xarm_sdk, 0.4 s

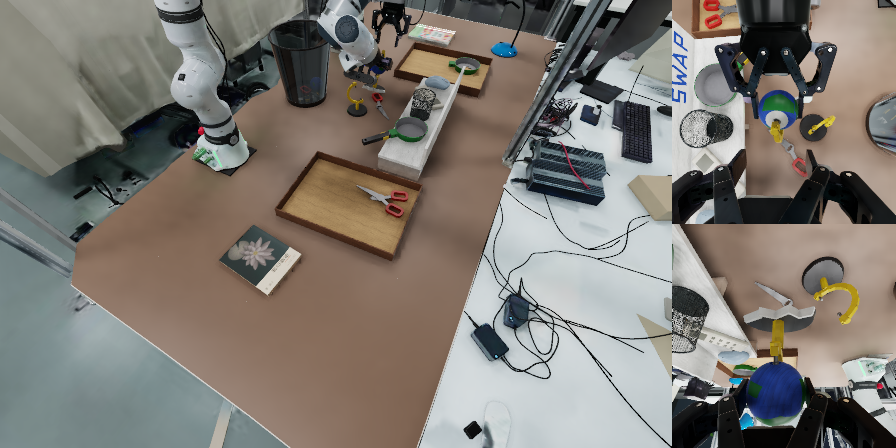R 402 -28 249, 1 76 -65, -100 1 -2, 64. L 399 34 304, 4 -27 -96, -100 -1 -4, 71. Camera 839 -1129 866, -29 49 -82, 87 49 -1
right.set_servo_cartesian([401.7, -27.7, 248.7, -178.5, 49.8, -89.2])
right.set_gripper_position(624)
left.set_servo_cartesian([398.7, 34.0, 304.3, -177.9, -15.7, -90.0])
left.set_gripper_position(686)

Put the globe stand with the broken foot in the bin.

right.set_servo_cartesian([401.4, -27.9, 249.0, -178.7, 49.8, -89.3])
right.set_gripper_position(232)
left.set_servo_cartesian([400.2, 27.7, 278.0, -180.4, -16.9, -89.5])
left.set_gripper_position(311)
